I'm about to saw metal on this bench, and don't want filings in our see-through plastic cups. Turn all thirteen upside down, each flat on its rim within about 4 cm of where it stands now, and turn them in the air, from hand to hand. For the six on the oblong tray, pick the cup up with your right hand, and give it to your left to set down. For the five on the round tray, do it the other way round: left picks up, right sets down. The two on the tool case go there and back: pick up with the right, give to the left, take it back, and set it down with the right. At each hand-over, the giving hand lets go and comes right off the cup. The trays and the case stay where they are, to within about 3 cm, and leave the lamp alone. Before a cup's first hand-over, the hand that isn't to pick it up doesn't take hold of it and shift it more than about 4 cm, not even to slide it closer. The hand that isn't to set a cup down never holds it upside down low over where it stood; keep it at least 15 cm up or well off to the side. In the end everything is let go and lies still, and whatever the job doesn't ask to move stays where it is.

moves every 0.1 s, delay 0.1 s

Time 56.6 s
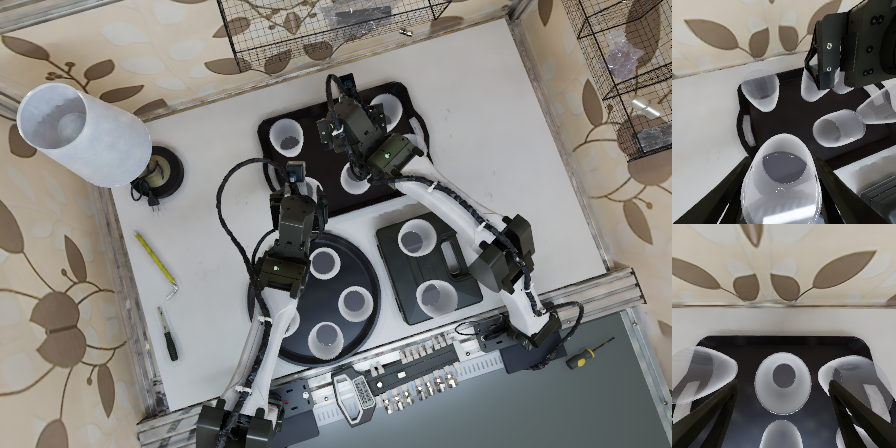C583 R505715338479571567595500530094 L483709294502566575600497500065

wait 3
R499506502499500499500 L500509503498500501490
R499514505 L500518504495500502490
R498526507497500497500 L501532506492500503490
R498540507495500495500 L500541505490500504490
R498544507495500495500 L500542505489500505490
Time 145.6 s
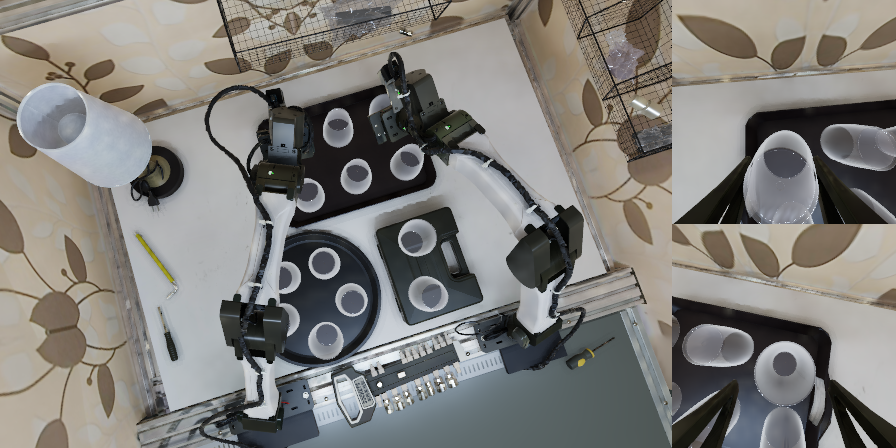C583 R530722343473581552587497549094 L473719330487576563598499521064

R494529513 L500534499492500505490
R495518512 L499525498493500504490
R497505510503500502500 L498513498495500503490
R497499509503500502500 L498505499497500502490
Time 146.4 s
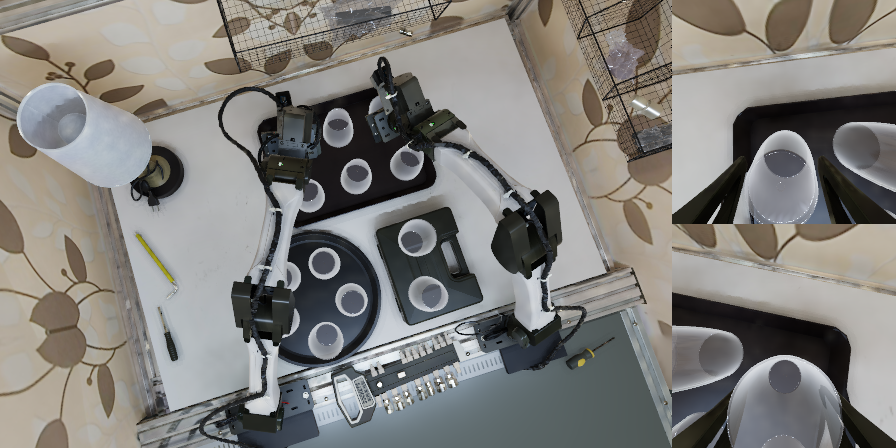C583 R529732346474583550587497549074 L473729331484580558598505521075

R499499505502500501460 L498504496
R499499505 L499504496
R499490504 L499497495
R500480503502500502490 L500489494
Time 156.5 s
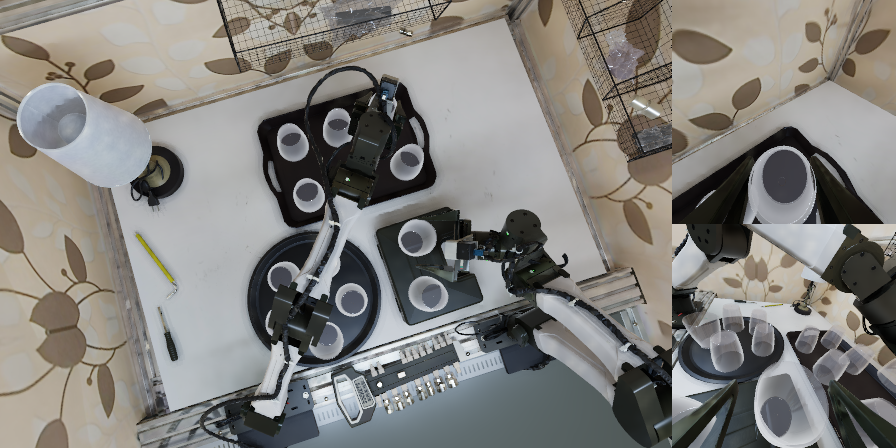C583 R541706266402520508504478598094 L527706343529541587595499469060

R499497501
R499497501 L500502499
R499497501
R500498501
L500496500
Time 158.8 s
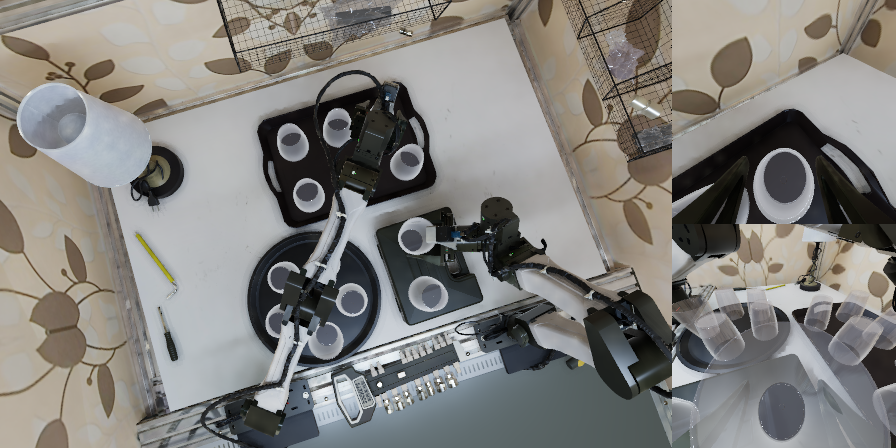C583 R539723269405531504503497600070 L528724345525552581595501470071

R500499497499500500490 L499504495497501502500
R501494497501500501490 L499492494
R501483497504500502490 L497480491
R501473497507500504490 L496468488
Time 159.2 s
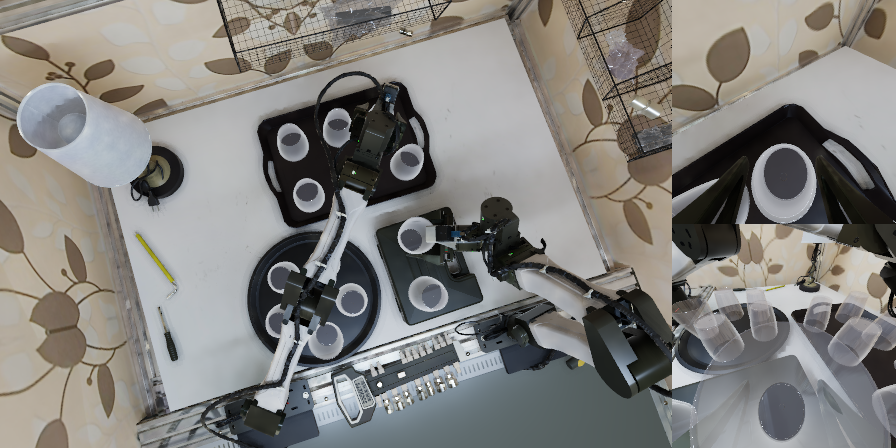C583 R539721269405530505503496600070 L527727344524556579595502469071

R501463498510500505490 L495455482
R501458498511500506490 L494437480503501499500
R495461499507501504490 L492426477505502497524
R488464501504503503490 L490425475505502497524
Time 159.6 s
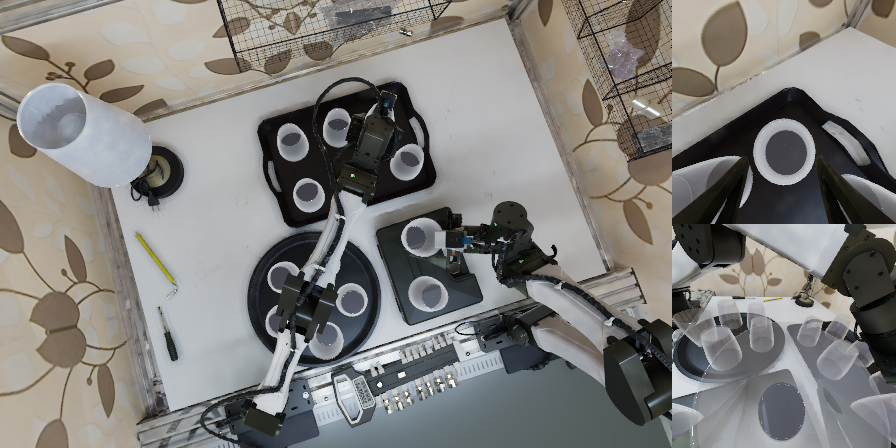C583 R539708269403522508504483598070 L525723337523561576595503469082

R480471503499505500490 L485434470504503497512
R477477505496508498490 L481442468503504497500
R475482507493511497490 L479449463502506497500
R474484508491513496490 L475449463503507497500
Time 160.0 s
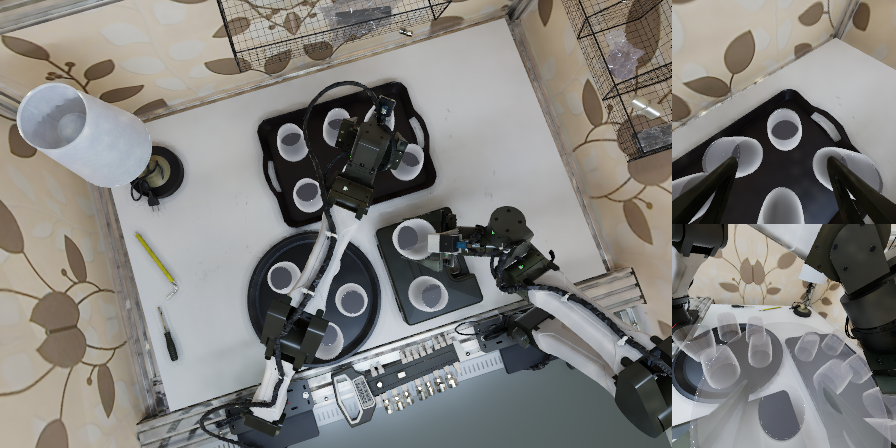C583 R530701268403522510506483598070 L521711326526563573594503465094

R476487508490514496490 L469449462504508496500
R478489508490514496490 L468448461505509496500
R485494506490514496490 L468451458505511495500
R490496504491513496490 L471454456506513495500
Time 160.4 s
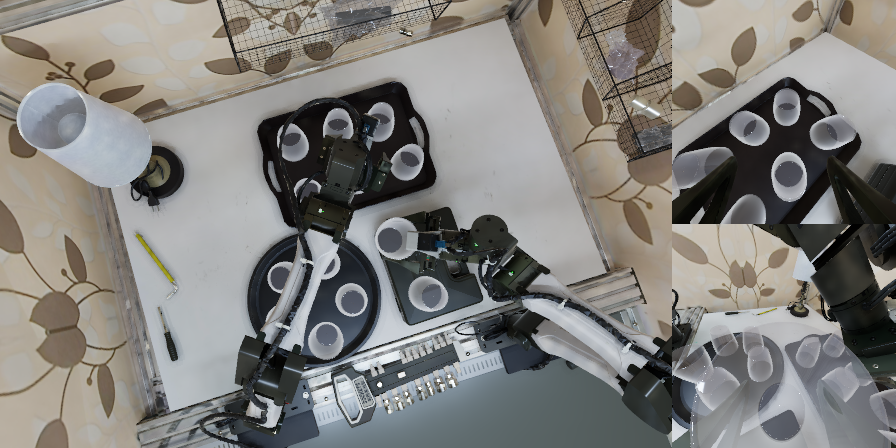C583 R522697267405527516514491599070 L511702313531565570591501459094

R498496509492511497490 L473459442506517495500
R503492516494509498490 L474462431507520495500
R507490520496507499490 L481463419508524494500
R509490521497506500490 L488461415509527494500
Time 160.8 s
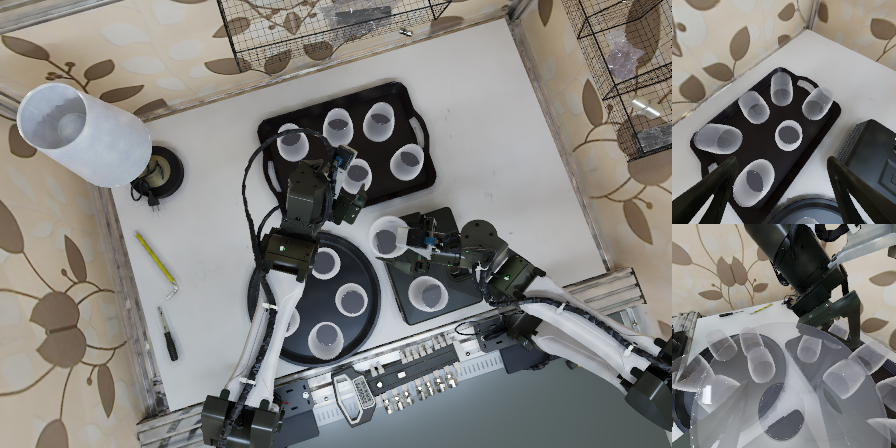C583 R521697268407531520521498598070 L501696293543563565584498446094

R504494516498504500490 L506464423509528493500
R496495508 L521471431508529494500
R488496500500500500490 L535478446506527494500
R485495497 L540484456503524494500
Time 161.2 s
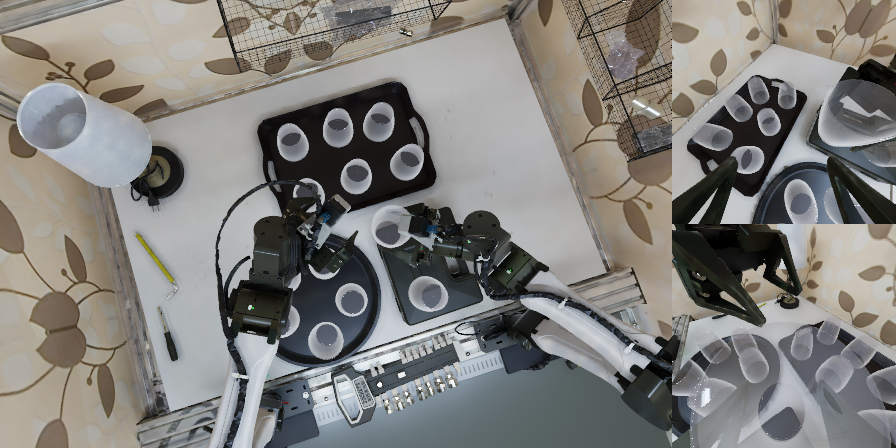C583 R522698272409533523524500597070 L502686274560555557569501427094

R489493496 L536485464502520494500
R495491500503500502490 L527485469502516494500
R499488505504501503490 L514485478502510495500
R499488505503501503490 L507486484502506496500
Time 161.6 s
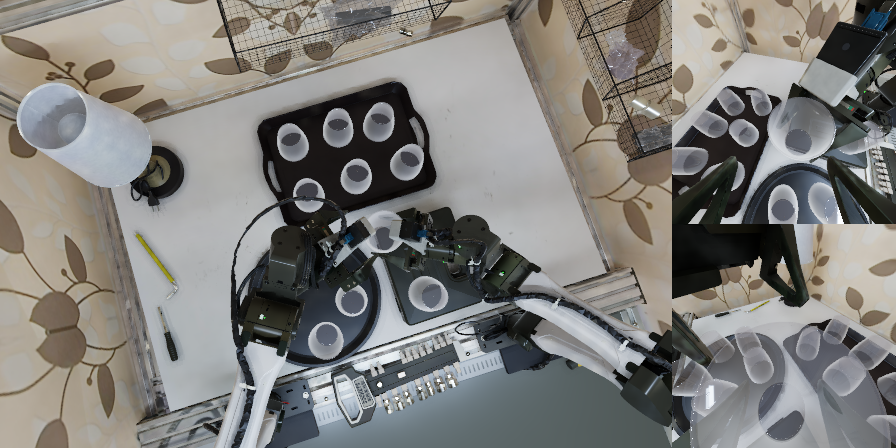C583 R519699269409535521523501597070 L512685267571553547556499417094

R499488505503501503490 L503488487502505496500
R499488505503501503490 L502488488502504497500
R499488505503501503490 L502488489502503497500
R499488505503501503490 L501489489502502497500
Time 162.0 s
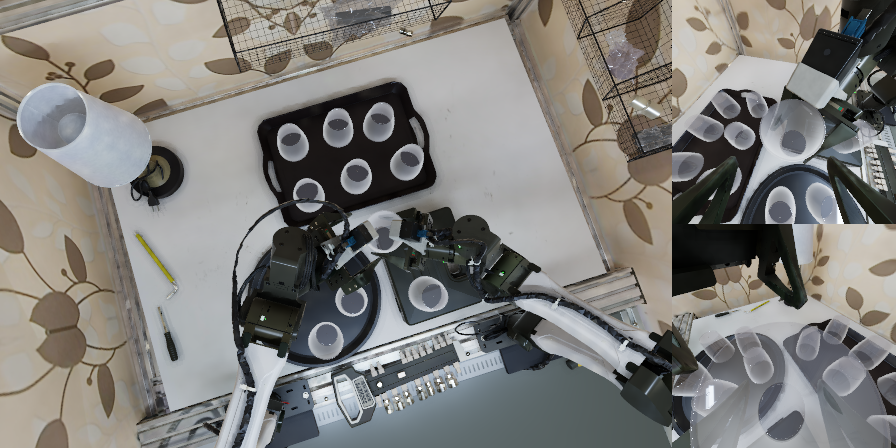C583 R519699269409535521523501597070 L513684266572553545554498416094

R499489504503501503490 L501490491502502497500
R499492502503501502490 L500495494
R500495501
R501497501 L500504500
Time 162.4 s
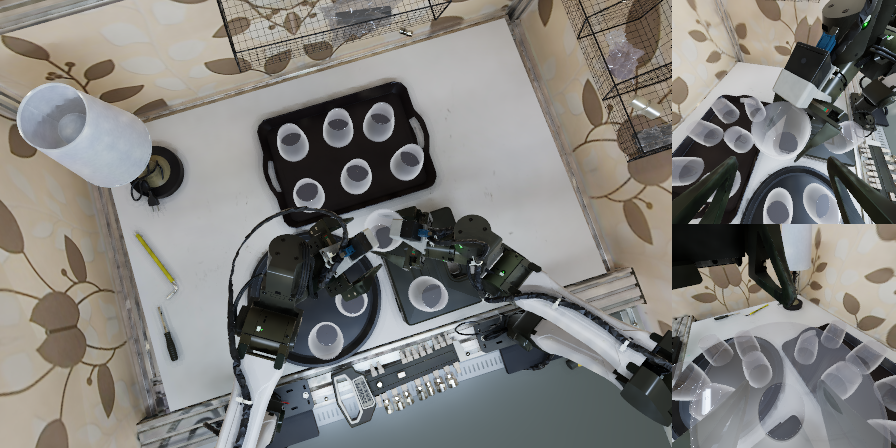C583 R519697270408532522523499597070 L513681264574549545552499415094

R501498501 L500503501
L500502502
L499500502
hold
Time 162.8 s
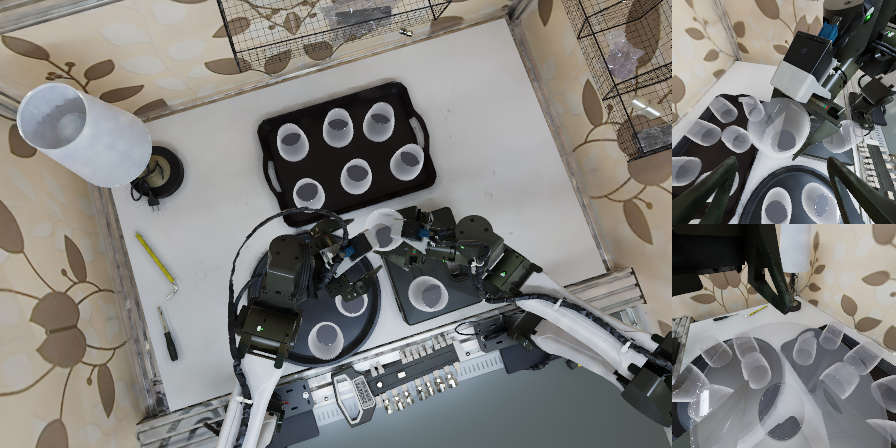C583 R519696270408532523524498597070 L513681263575550544552498415094

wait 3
R500500499500492500490 L503501503
R500500498500485500490 L505502505
R499501497499475499490 L511503509
R499508492498467497490 L515505513
R499514486496465496490 L520504517
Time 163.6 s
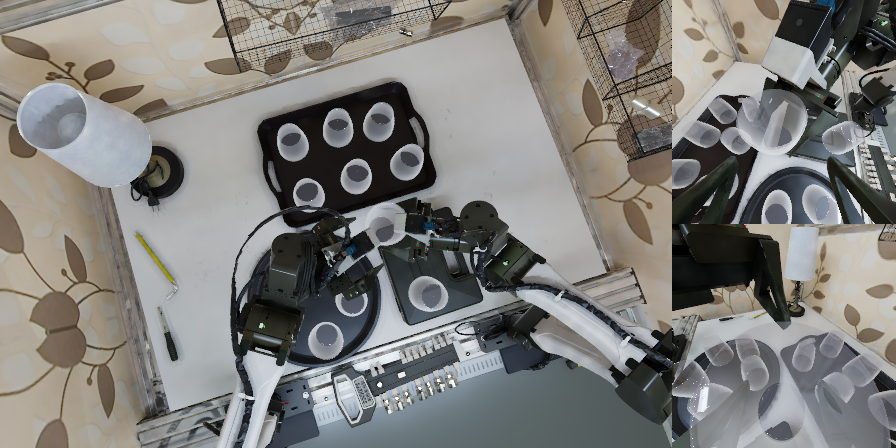C583 R518692274405529511509495599070 L516683264575550543551497414094

R502516480495465497490 L521501520
R503515477494472497490 L519495521503497500500
R503513476494478498490 L519493518504498499500
R501509473493483499490 L517489514505500499500
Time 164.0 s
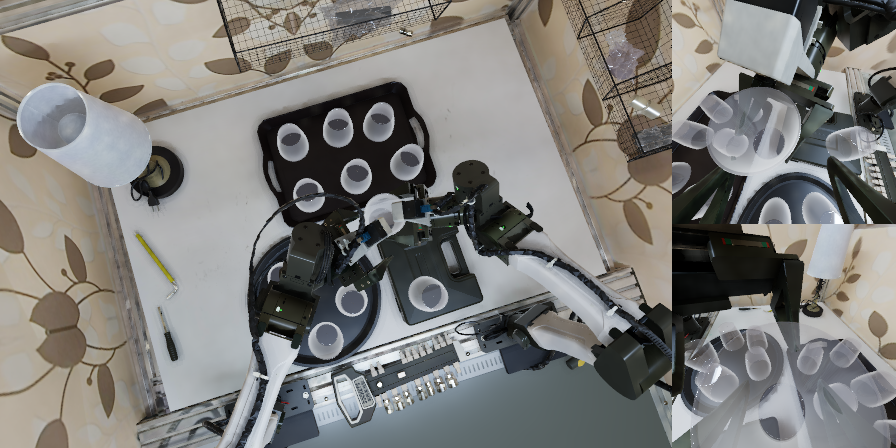C583 R519694275406532491489493599070 L520687269572553544554496416094

R500508476493487500490 L516487510505501498500
R500509482493491499490 L510487507504501498500
R500510485493493498490 L506489506503500498500
R500510489494495498490 L504492505
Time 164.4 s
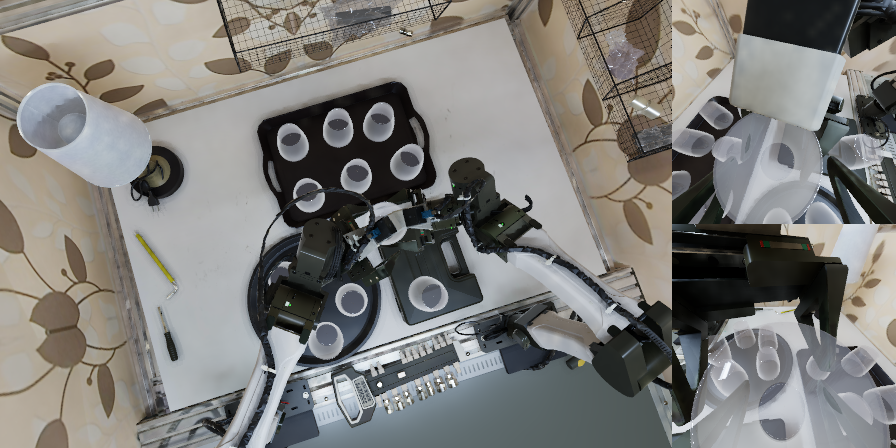C583 R519695270407531482479495598070 L523686270574552544552498415094

R500506494496498499490 L504492505
R500502498 L503493504
R500501499 L503494504
L502497502
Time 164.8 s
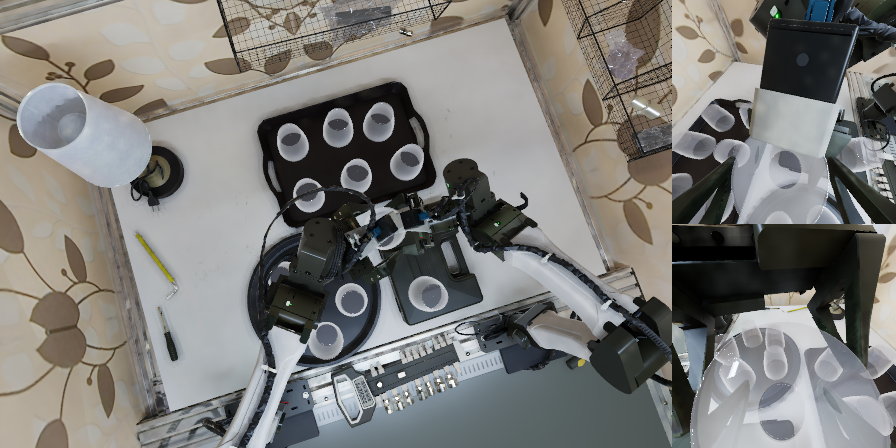C583 R519696269407531478477498597070 L523685271574550545552499415094

hold
hold
hold
hold
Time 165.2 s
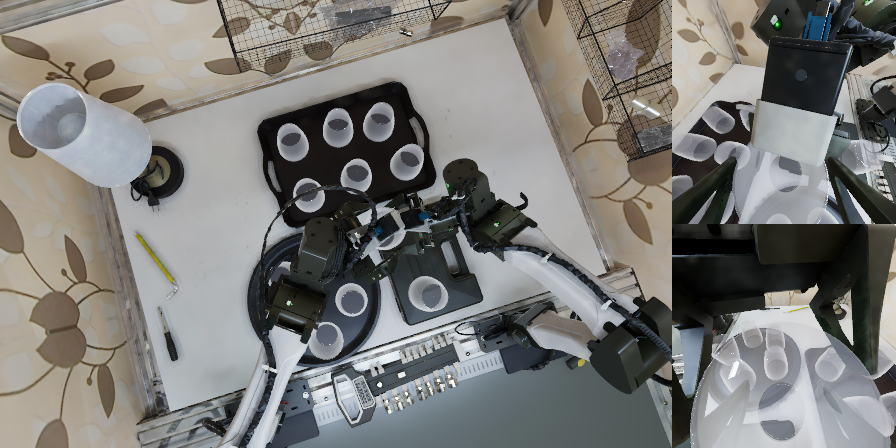C583 R519696269407531478477499597070 L524684271574550545552499415094

hold
hold
hold
L499500500500500501460
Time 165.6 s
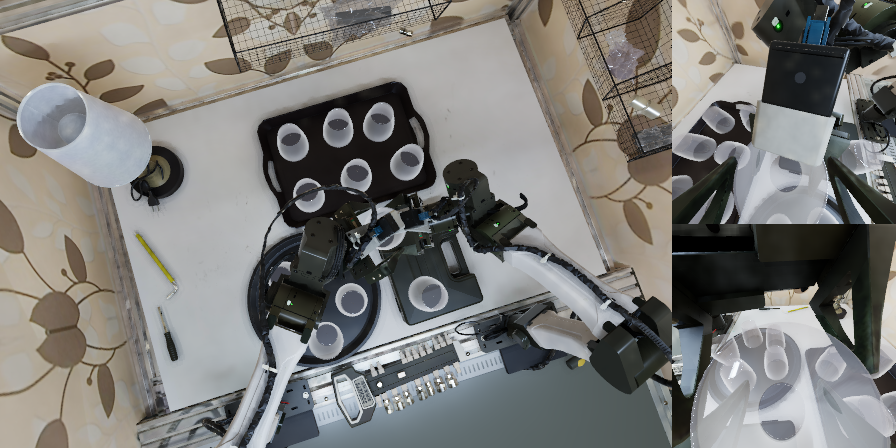C583 R519696268407531478477499597070 L524684271574550545552499415094

L499500500500500501460
L500500500500500500460
L500500499500501500460
L500500499500501500460
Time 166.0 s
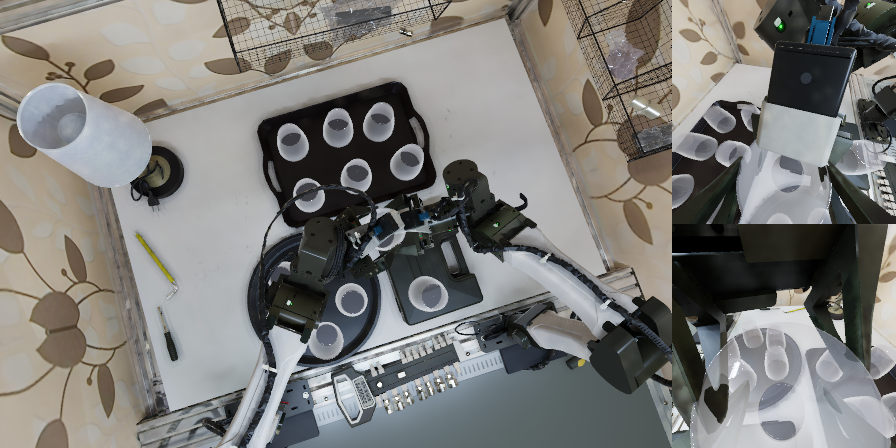C583 R519696268407531478477499597070 L524684272574550545553499415076

R501500502500500499525
R501500502500500499525
R501500501500500499522
R500500502
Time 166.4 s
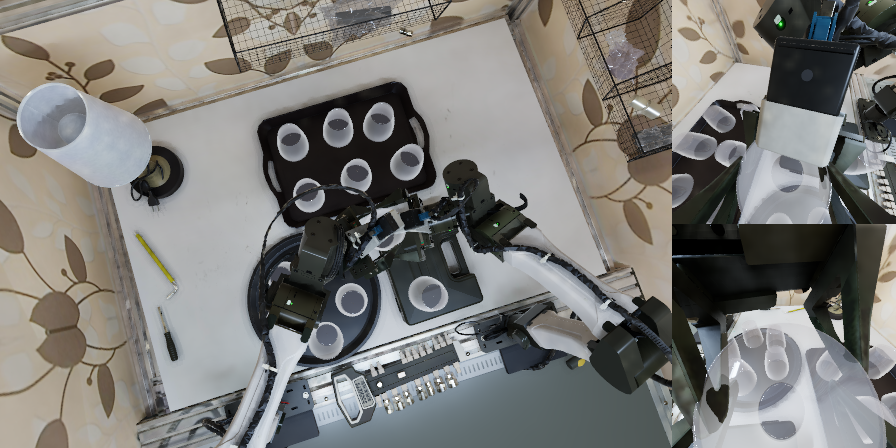C583 R519696268408531478477500597094 L524685272574551545553498415076

R500499502 L500498500
R500499502 L500498500
R505497503 L500498500
R510497504
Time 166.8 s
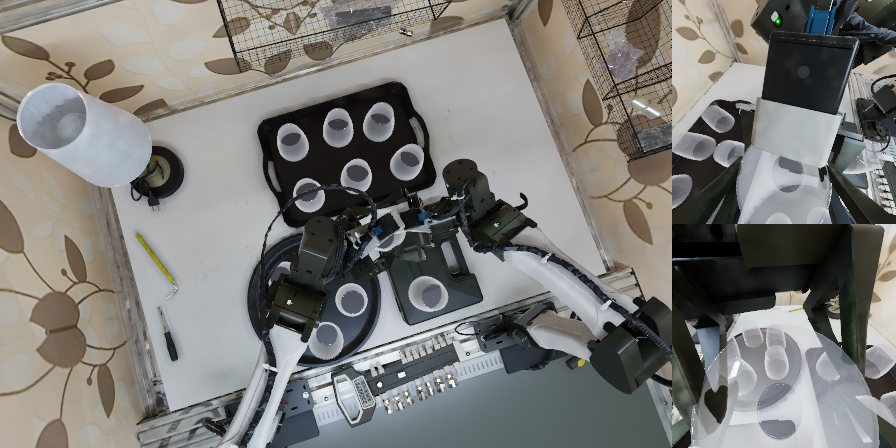C583 R519696268408532478477499597094 L524685271574550544552498415076

R522493505 L498497500499497496490
R532488508 L497495500498495492490
R534484504495501503500 L497495501495491486490
R532483497491502504500 L497495500493489481490
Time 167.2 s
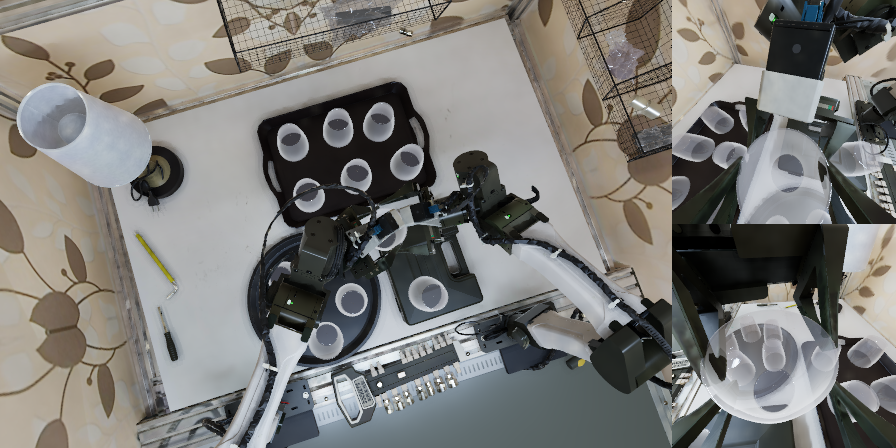C583 R527695273407533482481500598094 L524685271575548545554494416076

R526486492483505505500 L497492500492485476490
R523490491477507506500 L497487502492483472490
R519494492469510506500 L498484504492481468490
R516492496466513508500 L498481506492479465490
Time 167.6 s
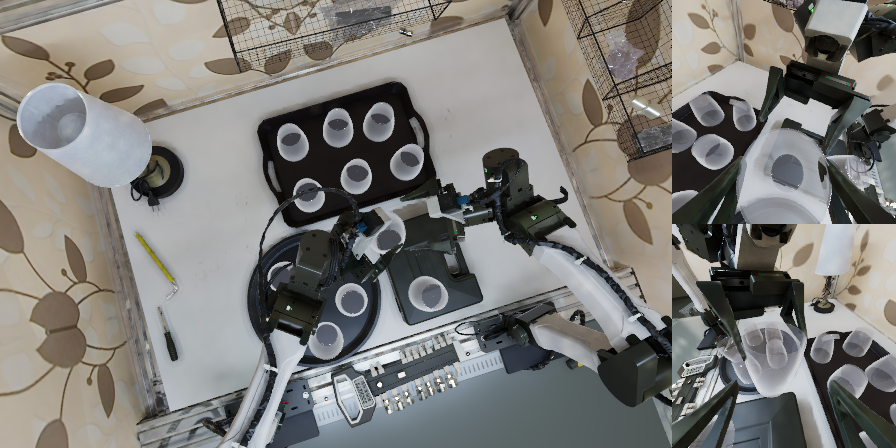C583 R534692273405527485489515598094 L524688270578537551561472426076

R513489499464515509500 L498480506491477462490
R512485502463516510500 L497479507491475460490
R511483504463517510500 L497477507491474458490
R512482505462518510500 L495476508491472457490
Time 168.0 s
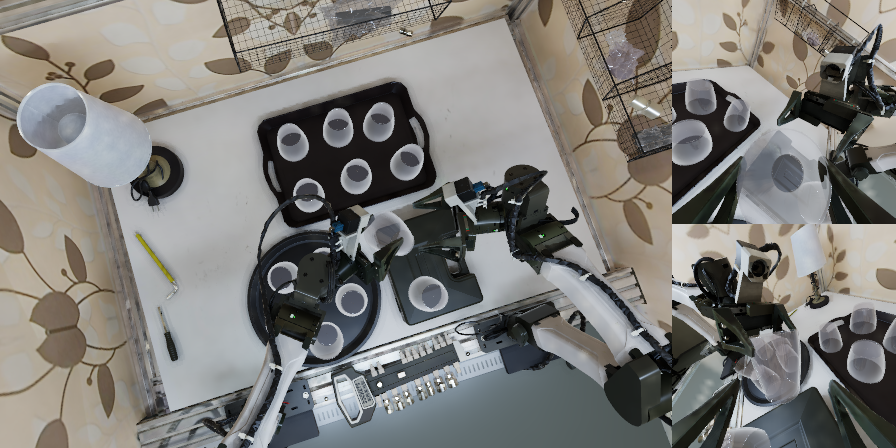C583 R539691272402518495504550587094 L526689271575521563562443445076

R512483504462518510500 L491477509491471456490
R513484506462520510500 L489482510490470455490
R513486507462520509500 L486490512489470456490
R514488507462521509500 L483495512488470456490
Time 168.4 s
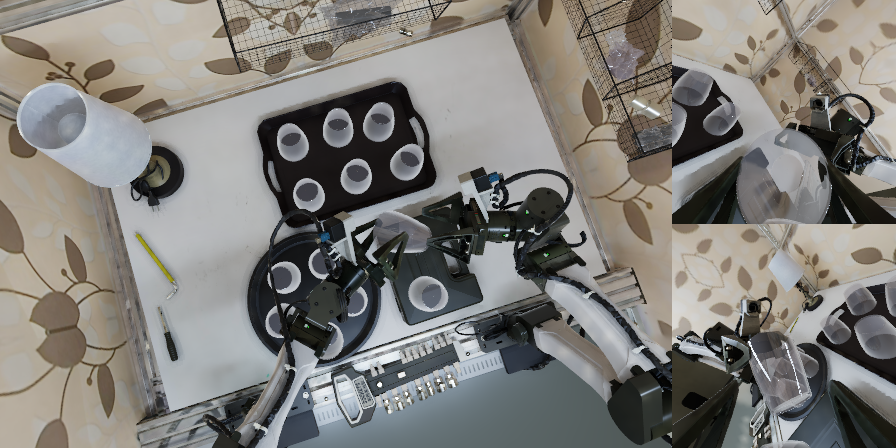C583 R542687272401511507513579560094 L528686272563504578546418467076

R513490507464520509500 L480495511488470457490
R514493506465520508500 L478495509489471458490
R513496507468518507500 L478497508490473461490
R512499506470517506500 L478501507490475464490
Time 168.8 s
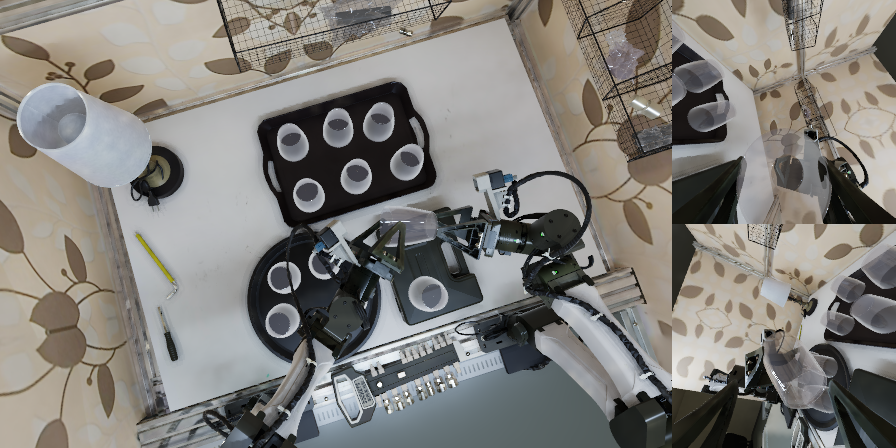C583 R545682272403508521514594530094 L528686274543496590520403486076

R510504506474514504500 L479502506491478470490
R509508505477512503500 L481500505493480473490
R506509504483508502500 L483496504496485481490
R504509503489506501500 L486495503499489486490
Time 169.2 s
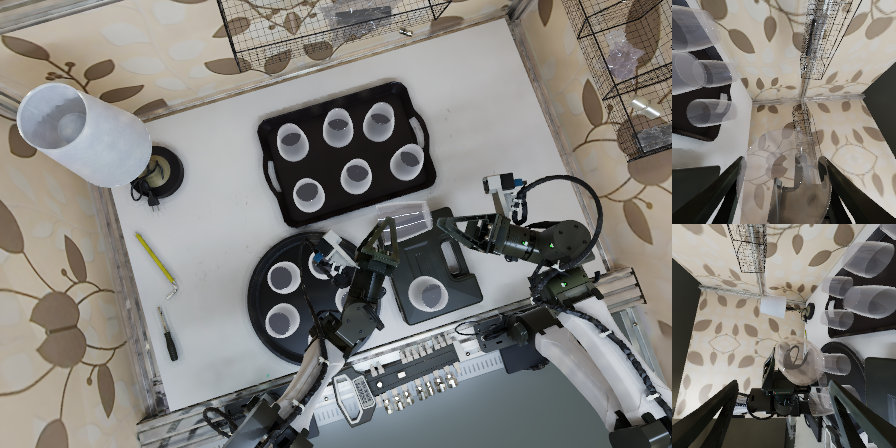C583 R548681273405510530513599508094 L526687275527496596499400496076

R503508502494504501500 L488496502500493491490
R503506502497503501500 L491497501501495494490
R502505501 L493497500501496495490
R502504501 L493498500501496496490
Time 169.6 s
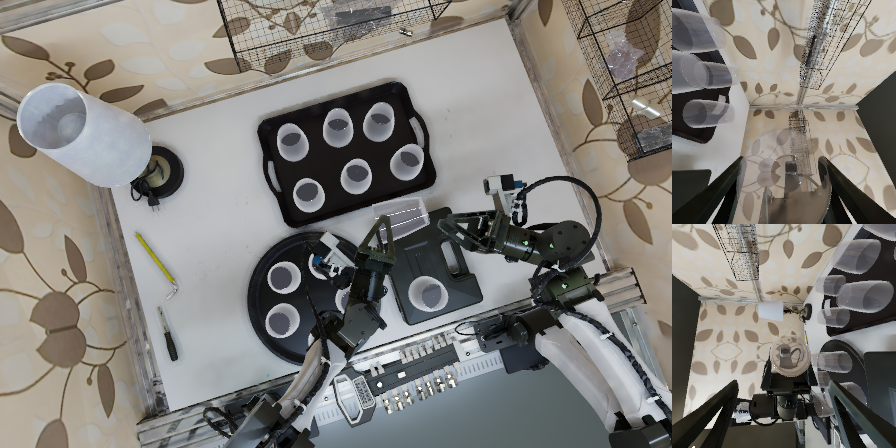C583 R548683274406511532513599502094 L524687276523495597494400497076

R501501501 L495499500500497497490
R501498501 L497500499
R500496500 L498502499
R500497500 L500502499
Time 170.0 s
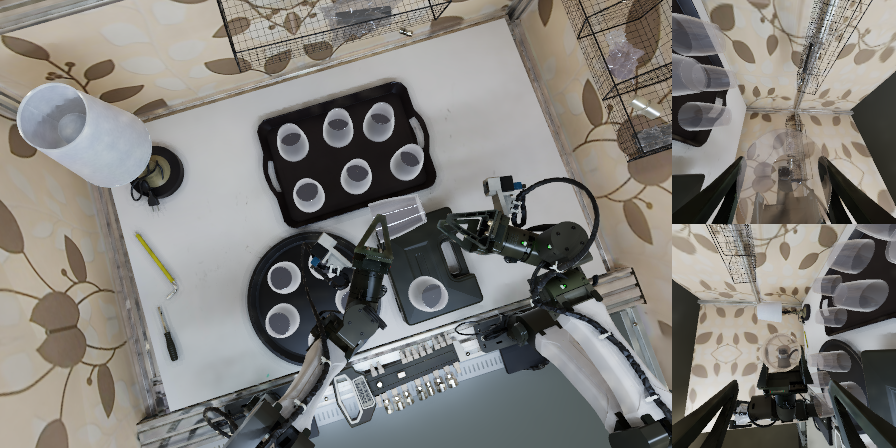C583 R548683274406511533512599502094 L523686276520494598492400496076

L500502499
L501502499
L501502499
L501502499
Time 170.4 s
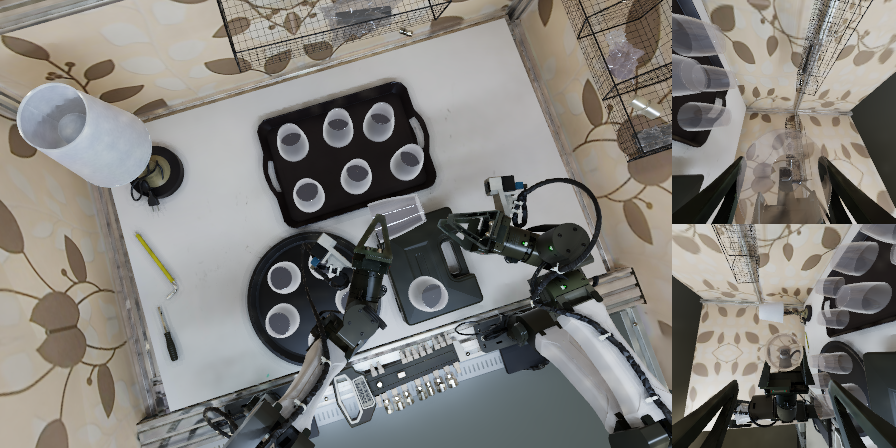C583 R548683274406510533512599503094 L523686276520494598491400496076

L500502499
L500502499
L499502499
L499502499
L499502499
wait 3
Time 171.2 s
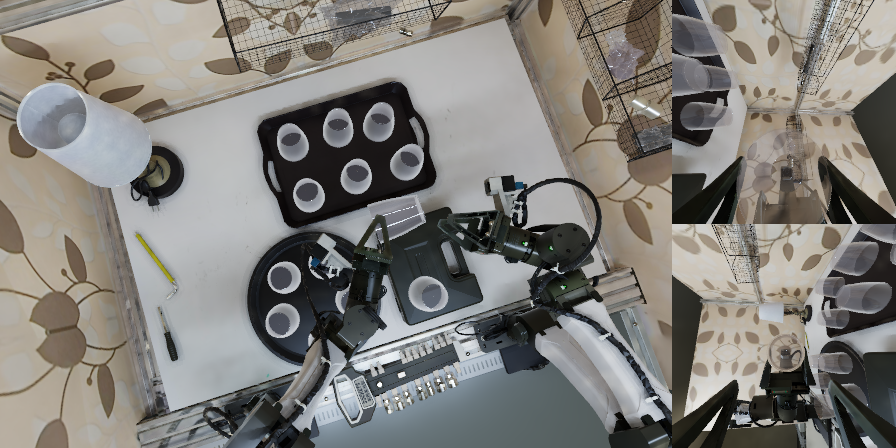C583 R548683274406510533512599503094 L523686276520495598492400496076

hold
R491502504
R482502508
R472500513
R468496517
R470486520504502501500
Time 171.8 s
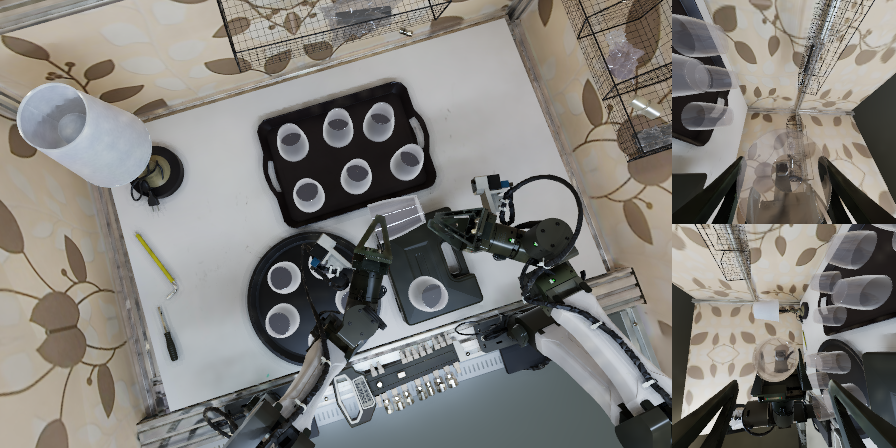C583 R541689276406516530516599497094 L523687276520495598492400497076

R473479519507503503500
R479479515507503503500 L503497500
R485484512505502503500 L503496500
R491485509504502503500 L502496500
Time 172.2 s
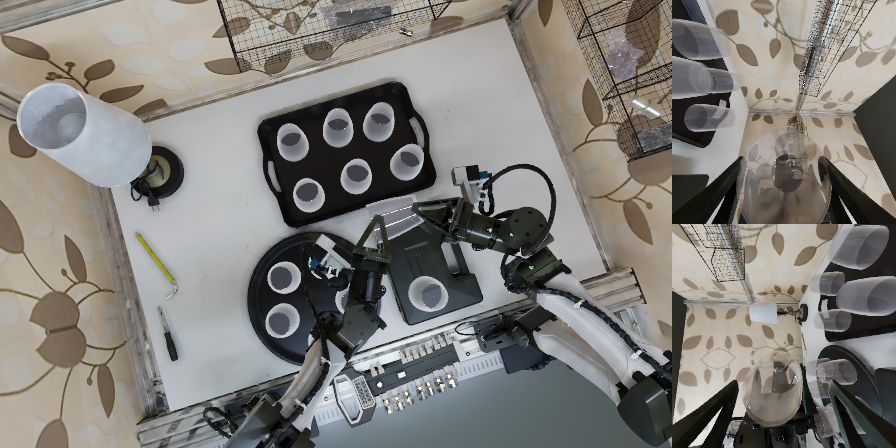C583 R534688280406515531516599499094 L522687276519496598492400497076

R494484507504501503500 L502497500
R495484503504501503460 L501497500
R495485503504500503460 L501497500
R496486502503500502460 L500496500
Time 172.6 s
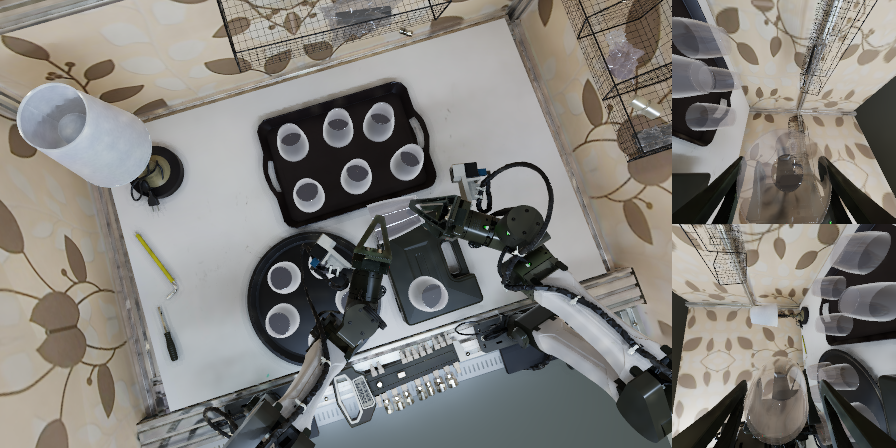C583 R533686281407513533515599502060 L523688276520497598494400498076

R496491501501500501460 L500493500502500498490
R497491501501500501460 L500493500502500498490
R497492501501500502460 L501494500
R498494501 L502496500501500498520
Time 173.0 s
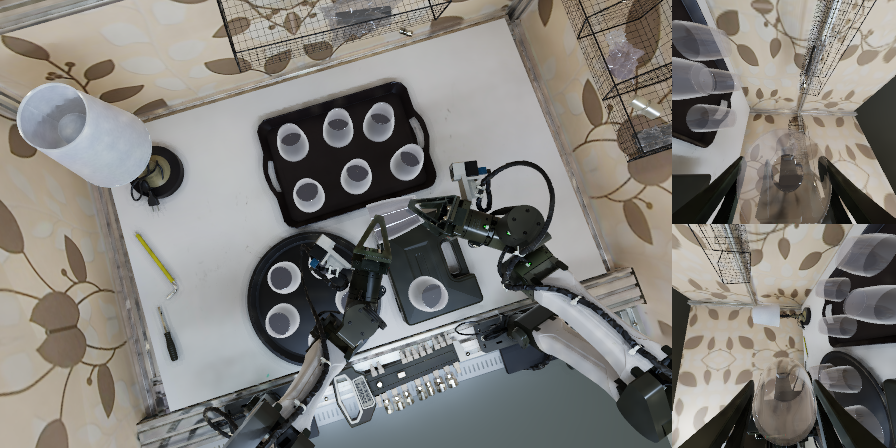C583 R533685281406513533515599503060 L522687276519496598494400497076

R499495501 L502497500501501498520
R499496501 L502497500501501498518
R501497500 L500502501
R501498500 L499505502
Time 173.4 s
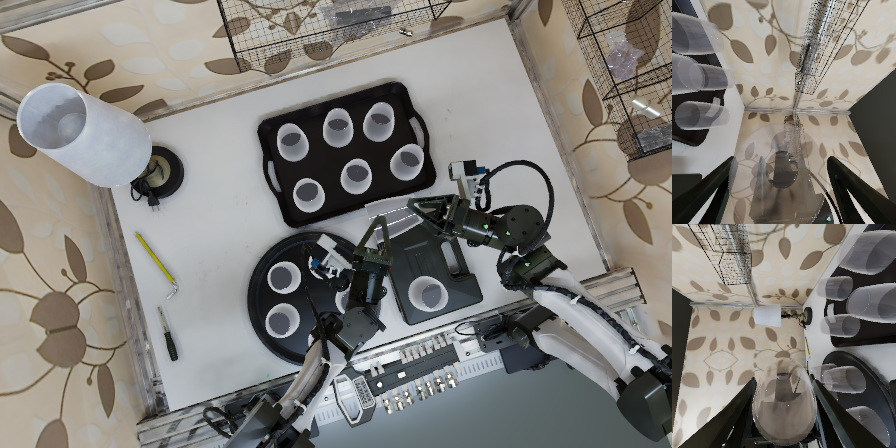C583 R532685282406512533513599501060 L523685276520493598490401495094

L499506502498499502500
L498507497498499502500
L496508491498499502500
R502502498503499495490 L493509478498499502500
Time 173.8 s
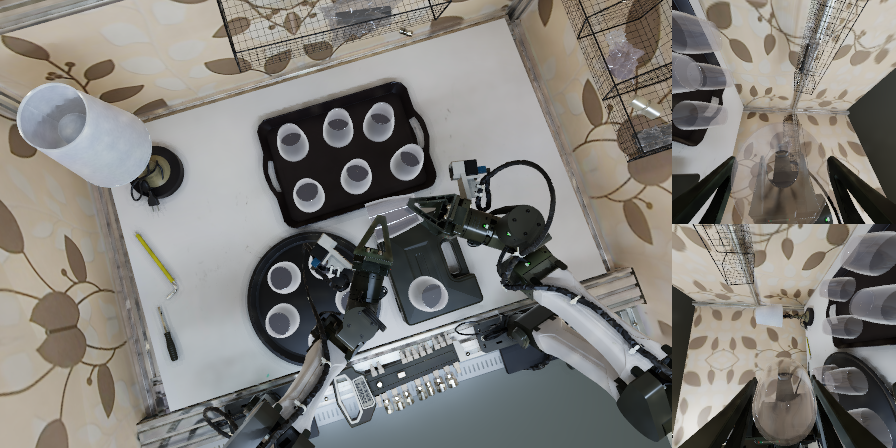C583 R532684282406511533513599502060 L523684275521492598490401494094

R503503497506499492490 L489511466498498502500
R505505494510498486490 L485510460497501508500
R507505492514498482490 L483507461497503513500
R508508489516497477490 L480508463496506522500
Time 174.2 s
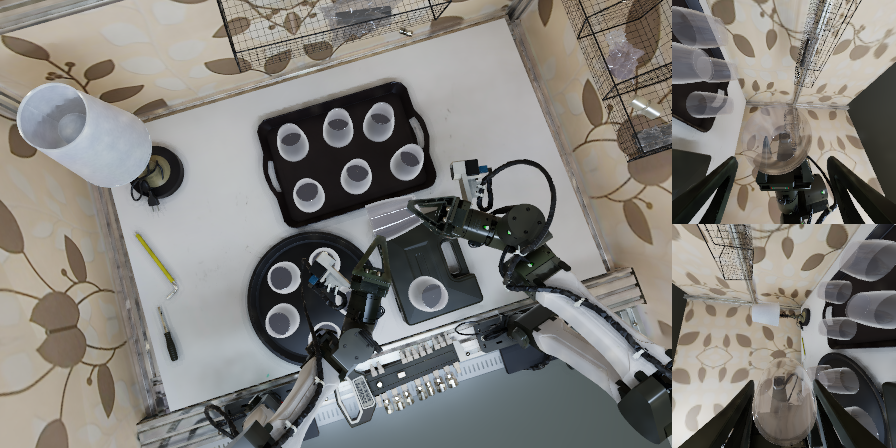C583 R533684281407516533521597512060 L521684264524493597491400495094

R509514487517497474490 L482515463494509530500
R509521484518496470490 L485529463492514538500
R511525482519496468490 L487541464490517545500
R513526482520496466490 L488553464489519550500
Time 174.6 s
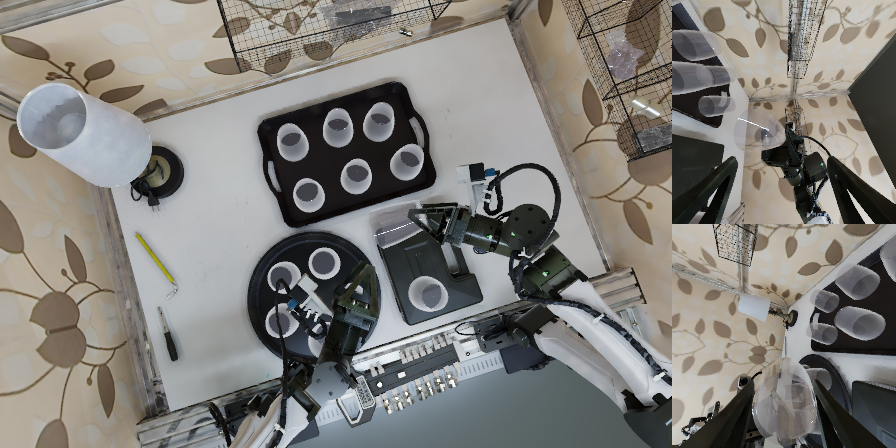C583 R535685278411530535541586531060 L515678251536497593512401492094

R514525483521496465490 L486560464489520553500
R516524484522497465490 L485566463489522555500
R517524485522497465490 L484569462489523556500
R518523486521498466490 L484568461489524556500
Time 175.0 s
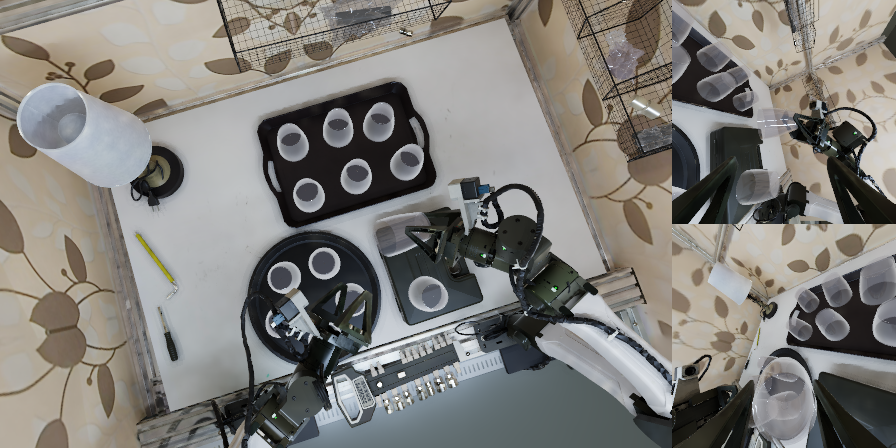C583 R536689272421546540561561551060 L509685241548518586551414489094

R519520488521498467490 L483562461490524555500
R519517490519499469490 L482553461492525552500
R520515492518500472490 L479550462493524551500
R518513495516501476490 L477548463494524549500
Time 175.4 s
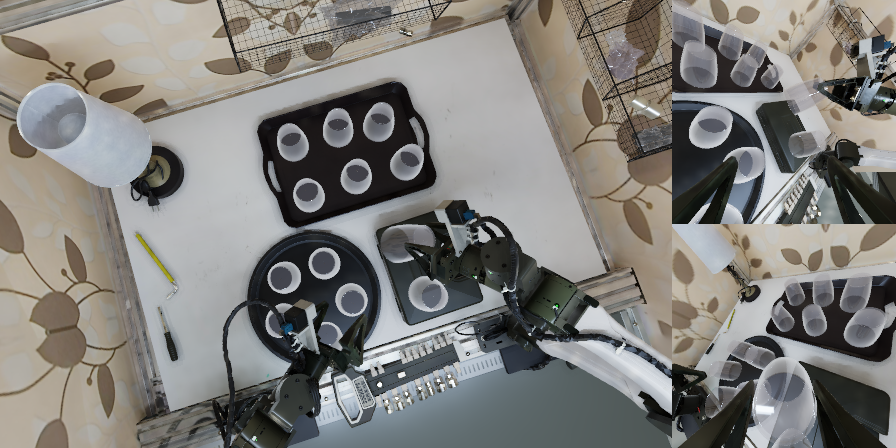C583 R539693267433557547571531564060 L504697230551545573580445478094

R518511497513501479490 L476545464495523547500
R516508499510502484490 L478541467496521543500
R514506500507502487490 L479536469496520540500
R511504499505501491490 L479530475498516535500
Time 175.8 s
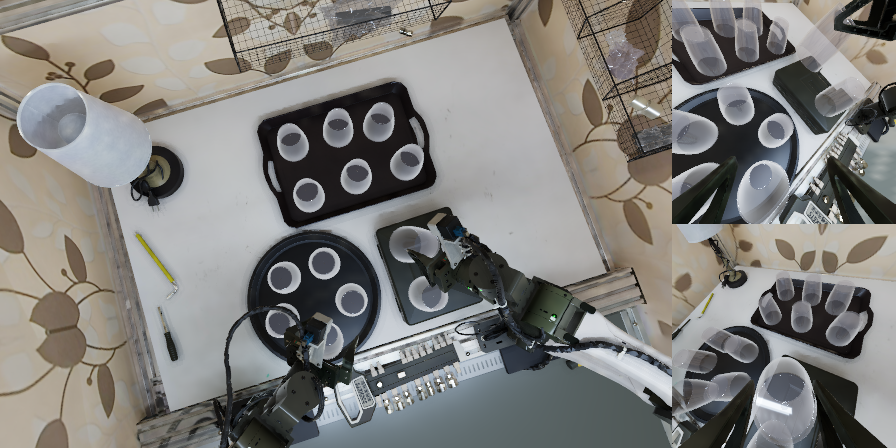C583 R541696267442561553574513566060 L500707220545566560588477459094

R509503499503501493490 L479526481499512531500
R508502499502501495490 L482520489499507523500
R507501499501501496490 L485514495499503516500
R506501498501500496490 L488508500500500510500
